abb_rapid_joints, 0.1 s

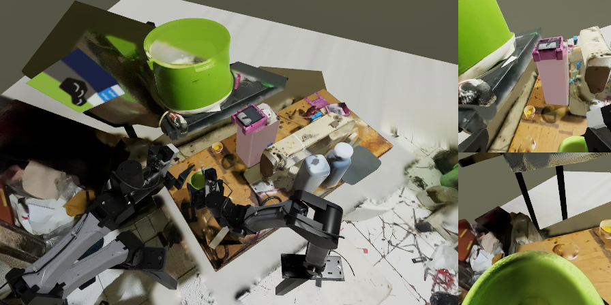R joints 71 99 46 37 34 25, 234 98 159, 78 57 -25, 51 -82 -26, 75. L joints -36 37 41 -14 1 12, 239 141 310, 79 -58 -20, -61 -76 -22, 92. Camera -190 -31 993, 55 3 -83, 5 -100 0
T_ROB_R: MoveAbsJ [71.2,99.4,46.0,37.4,34.1,24.7], vmax, fine, tool0;
T_ROB_R: g_MoveTo 75.3;
T_ROB_L: MoveAbsJ [-36.2,37.3,40.6,-13.9,0.9,12.5], vmax, fine, tool0;
T_ROB_L: g_MoveTo 91.6;

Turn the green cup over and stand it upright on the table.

T_ROB_R: MoveAbsJ [74.0,107.5,44.2,45.5,42.5,12.9], vmax, fine, tool0;
T_ROB_R: g_MoveTo 34.0;
T_ROB_L: MoveAbsJ [-36.2,37.3,40.6,-13.9,0.9,12.3], vmax, fine, tool0;
T_ROB_L: g_MoveTo 91.8;
